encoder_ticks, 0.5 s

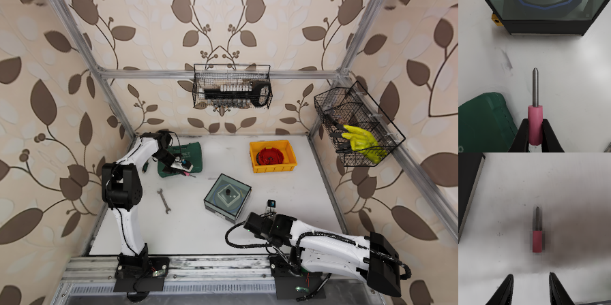R joints 62 57 32 -56 22 72, 130 -192 68, 40 -4 -91, -19 -98 -4, 39. L joints -7 120 101 -73 32 111, 383 175 113, -9 -53 -85, -91 40 -14, 14. Camera -121 -35 885, 63 -1 -78, -1 -100 0
2757,2692,2411,1408,2302,2868,39,1972,3411,3192,1216,2409,3310,14

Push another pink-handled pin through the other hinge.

2758,2684,2405,1396,2321,2867,40,1972,3411,3192,1216,2409,3310,12
